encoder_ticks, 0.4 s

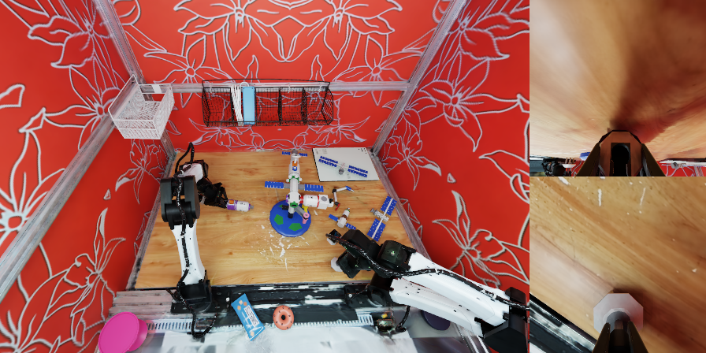R joints 50 39 26 -56 5 11, 107 -196 61, 29 22 -93, 60 -80 0, 16. L joints 6 127 93 -64 30 -73, 389 258 30, -7 -51 -86, 99 -15 1, 33. Camera -148 96 863, 64 -2 -77, -3 -100 1
2618,2497,2342,1411,2105,2177,16,2117,3492,3104,1314,2386,1215,33

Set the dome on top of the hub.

2613,2544,2484,1317,2104,2172,0,2104,3418,3118,1235,2387,1199,0
